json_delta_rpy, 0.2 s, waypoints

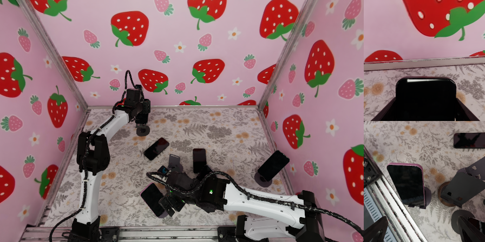R 120 -14 200, 32 52 -79, 79 -61 -8, 95. L 631 163 155, 79 -7 -61, -9 -100 0, 71. Camera -120 -61 917, 64 0 -77, -1 -100 -1

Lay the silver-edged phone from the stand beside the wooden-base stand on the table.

{"right": {"position": {"x": -20.2, "y": 35.6, "z": -3.4}, "rotation": {"roll": 3.5, "pitch": -3.7, "yaw": 0.5}}, "left": {"rotation": {"roll": 0.1, "pitch": 0.2, "yaw": 0.1}, "grip": 0.31}}
